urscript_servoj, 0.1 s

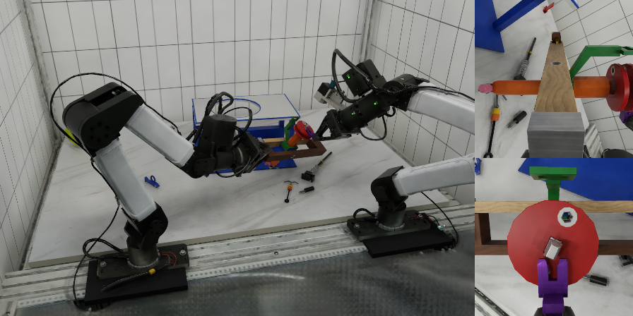R joints 34 34 42 -51 -9 15, 160 -164 193, 50 54 -68, 48 -83 -29, 11. L joints -63 71 22 34 -5 -61, 177 -24 157, 49 -83 -26, -31 -45 84, 24. Camera -759 259 685, 85 -19 -49, -22 -98 0
servoj([0.6006, 0.5949, 0.7325, -0.8912, -0.1578, 0.2594]) # right
rq_move(225) # right
servoj([-1.1006, 1.2389, 0.3776, 0.5995, -0.0788, -1.0608]) # left
rq_move(188) # left

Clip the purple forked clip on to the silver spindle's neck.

servoj([0.5973, 0.6147, 0.7417, -0.8836, -0.1599, 0.2571]) # right
rq_move(255) # right
servoj([-1.0987, 1.2373, 0.3787, 0.5984, -0.0713, -1.0611]) # left
rq_move(255) # left
